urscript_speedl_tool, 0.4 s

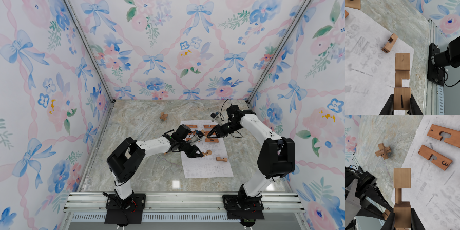R 219 724 431, -74 67 -4, 61 69 39, 18. L 163 767 339, 83 53 -17, 22 -60 -77, 18. Camera 879, 0 78 63, 100 -1 0

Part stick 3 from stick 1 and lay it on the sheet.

speedl(in_tool([-0.140, 0.149, -0.015, -0.40, -0.40, -1.57]), a=5) # right
rq_move(243) # right
speedl(in_tool([0.007, 0.067, 0.215, 0.29, -0.14, 1.08]), a=5) # left
rq_move(243) # left
